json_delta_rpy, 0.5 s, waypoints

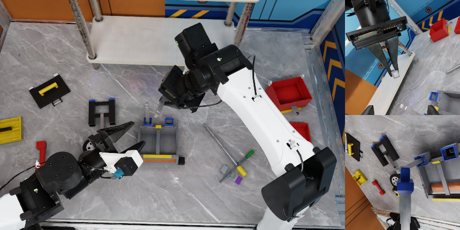R 321 -28 223, 10 53 -84, -41 -75 -52, 10. L 218 38 237, 68 -73 -9, -56 -43 -71, 53. Camera -43 -40 890, 43 -1 -90, 2 -100 2

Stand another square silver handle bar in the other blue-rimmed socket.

{"right": {"position": {"x": -23.9, "y": 21.2, "z": 27.9}, "rotation": {"roll": 17.4, "pitch": 4.6, "yaw": 0.7}, "grip": 0.00}, "left": {"position": {"x": 5.1, "y": 3.1, "z": 27.7}, "rotation": {"roll": -4.0, "pitch": -3.1, "yaw": 1.8}, "grip": 0.57}}
